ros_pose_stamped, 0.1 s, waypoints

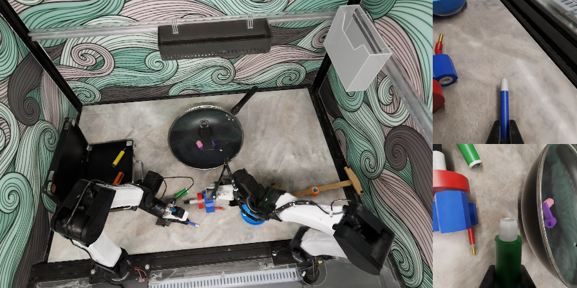R 238 -70 95, 59 47 -66, 78 -11 62, 20. L 141 86 17, -33 -75 -58, -91 42 -3, 7. Camera -116 -31 968, 52 -2 -86, -9 -100 -3
right_pose: {position: {x: 0.2382, y: -0.0700, z: 0.0955}, orientation: {x: 0.622, y: 0.666, z: 0.408, w: 0.059}}
right_gripper: {position: 0.0196}
left_pose: {position: {x: 0.1409, y: 0.0862, z: 0.0171}, orientation: {x: 0.472, y: -0.753, z: 0.259, w: 0.378}}
left_gripper: {position: 0.0068}

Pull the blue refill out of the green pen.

right_pose: {position: {x: 0.2382, y: -0.0700, z: 0.0955}, orientation: {x: 0.623, y: 0.668, z: 0.404, w: 0.061}}
right_gripper: {position: 0.0000}
left_pose: {position: {x: 0.1329, y: 0.0881, z: 0.0037}, orientation: {x: 0.478, y: -0.746, z: 0.249, w: 0.392}}
left_gripper: {position: 0.0000}
